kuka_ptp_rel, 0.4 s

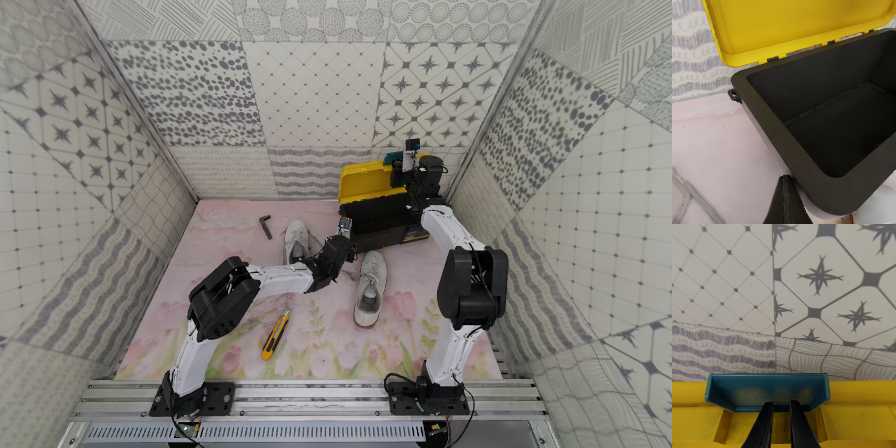R joints 0 112 93 12 -13 -2, 609 -267 315, 96 23 -14, 23 -97 0, 15. L joints -51 128 84 21 -30 -10, 448 -102 121, 89 -29 -36, -32 -95 -1, 0. Camera -43 -61 800, 63 -1 -78, 0 -100 1

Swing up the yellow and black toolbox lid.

R: PTP_REL {A1 -0.10, A2 -0.84, A3 -0.63, A4 -0.14, A5 -0.09, A6 -0.02}
R: GRIP(14.1)
L: PTP_REL {A1 0.30, A2 -0.91, A3 -1.70, A4 0.93, A5 0.72, A6 0.02}
